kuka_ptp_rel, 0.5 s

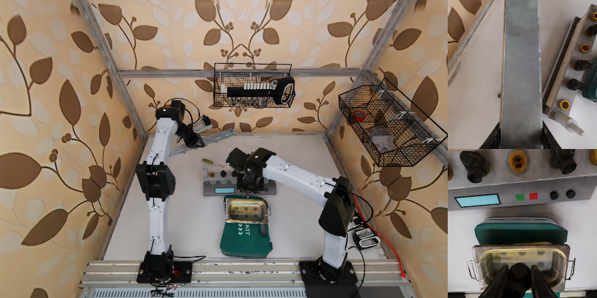R joints 50 110 102 -74 8 54, 269 -19 162, 18 2 -98, -7 -100 -3, 26. L joints -4 132 144 -85 30 56, 482 186 223, 22 -52 -82, -91 -42 3, 38. Camera -144 71 879, 67 1 -75, 0 -100 -1

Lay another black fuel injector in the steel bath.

R: PTP_REL {A1 -1.66, A2 3.88, A3 3.05, A4 -7.46, A5 -10.66, A6 -1.50}
R: GRIP(0.0)
L: GRIP(0.0)
